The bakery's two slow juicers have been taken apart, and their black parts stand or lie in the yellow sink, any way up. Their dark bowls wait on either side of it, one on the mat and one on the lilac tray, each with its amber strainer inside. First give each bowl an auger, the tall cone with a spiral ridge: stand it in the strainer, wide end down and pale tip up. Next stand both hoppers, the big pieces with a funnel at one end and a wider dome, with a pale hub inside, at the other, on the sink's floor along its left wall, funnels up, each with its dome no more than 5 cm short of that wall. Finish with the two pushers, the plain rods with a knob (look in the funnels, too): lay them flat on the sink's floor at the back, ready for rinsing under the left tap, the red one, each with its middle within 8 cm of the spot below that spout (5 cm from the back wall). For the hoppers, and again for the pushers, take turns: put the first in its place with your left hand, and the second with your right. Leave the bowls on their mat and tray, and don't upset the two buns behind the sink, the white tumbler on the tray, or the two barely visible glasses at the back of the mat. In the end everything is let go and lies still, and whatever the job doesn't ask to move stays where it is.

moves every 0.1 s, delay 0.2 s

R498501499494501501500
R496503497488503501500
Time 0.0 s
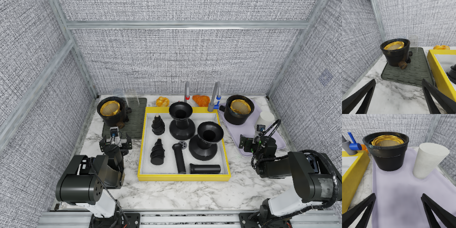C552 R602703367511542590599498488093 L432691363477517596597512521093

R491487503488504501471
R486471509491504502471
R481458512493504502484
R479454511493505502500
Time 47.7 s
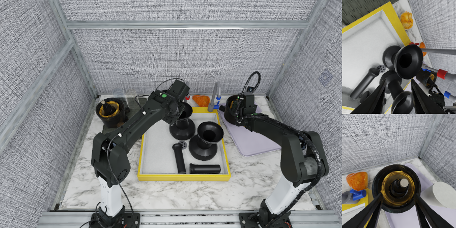C552 R594680400533551580593497464064 L503668375511585552556451567049

L502542515497500502500
L501536511497500502500
L500527507497500501500
L500523505497499501500
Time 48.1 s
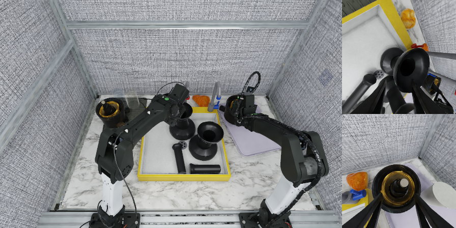C552 R594680400533551580593497464064 L504676379510585552556452567049

L499521504497499501500
L500521503497499501500
L500521503497499501460
L500521503497499501460
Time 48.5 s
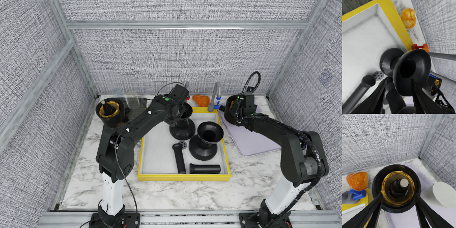C552 R594680400533551580593497464064 L504677380510585552556452567049

L499519502497499501470
L500513502498500500490
L501511502499500500491
L501511502499500500492
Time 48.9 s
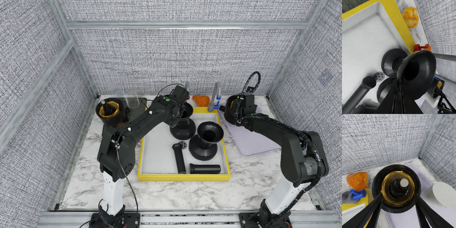C552 R594680400533551580593497464064 L504680380509586551556454569010

L501511502499500500492
L499507500498500501492
L498504497497500502492
L497497496496500502492
L496491495495501503492
L488487493493501504492
L481485491492500505492
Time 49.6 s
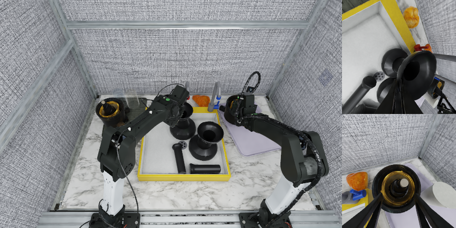C552 R594680400533551580593497464064 L504680380508586550556455569009

L474484491492499506492
L471483493493499506492
L472482494495499505492
L472481495496499504492
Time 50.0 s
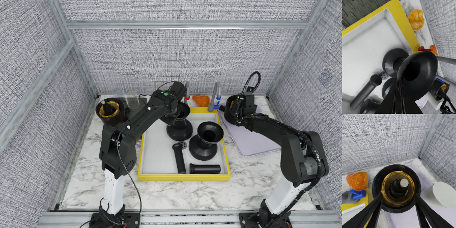C552 R594680400533551580593497464064 L499678379504590543557463573009

L475477496499499503492
L477472497
L479467498503499500492
L480461498505499499492
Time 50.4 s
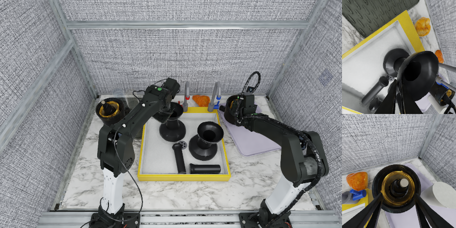C552 R594680400533551580593497464064 L491676379499593537557470576009

L481452499508499498492
L482443499510499496492
L484431499514500494492
L484422498517501491492
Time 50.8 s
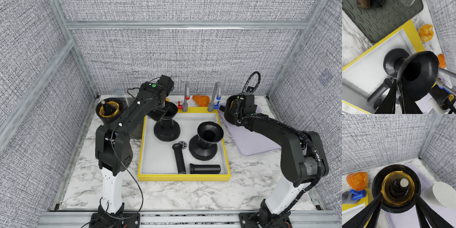C552 R594680400533551580593497464064 L484674379496594535557473578009

L497435500517506490492
L510451503515511489492
L509471504514511490492
L503485507513510492492
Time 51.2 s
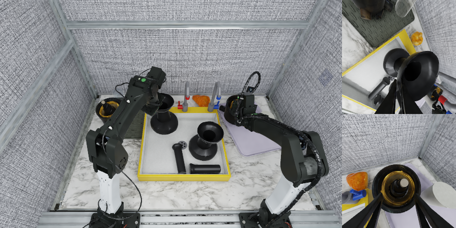C552 R594680400533551580593497464064 L480662380502591542556464575009

L494492504512507494492
L490486505514504495492
L495477507515503495492
L500473505515502495492
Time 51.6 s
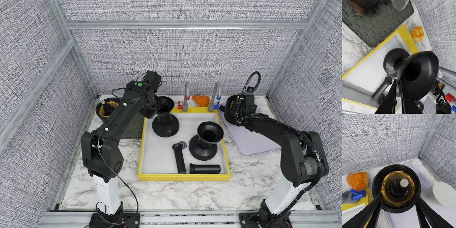C552 R594680400533551580593497464064 L479668379508591541560463571009

L502473505513502495492
L502476503511501495492
L501477502510501496492
L500477502510501496492
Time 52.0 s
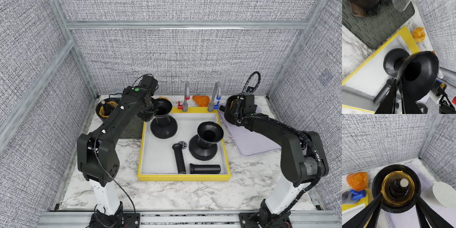C552 R594680400533551580593497464064 L477671378509590543561461569009

L500476501510501496492
L500475501510500496492
L501474502510500496492
L502473504510500496492
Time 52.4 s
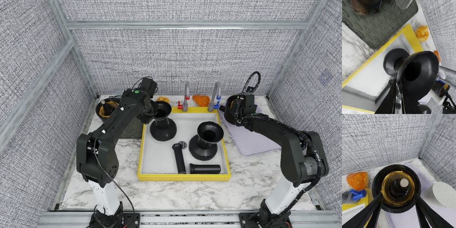C552 R594680400533551580593497464064 L476674377509591541561462570009

L502471505510500496492
L502471505511500496492
L502471505511500496492
L502471505510500496492
L502472505509500496492
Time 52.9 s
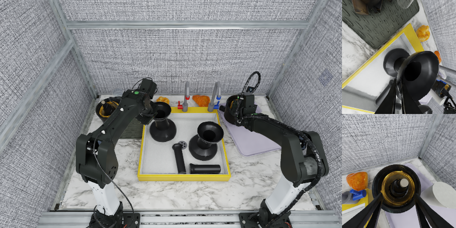C552 R594680400533551580593497464064 L476674377509591542561462570009

L502480505507501497492
L502489505504500498492
L502494504
L502496503
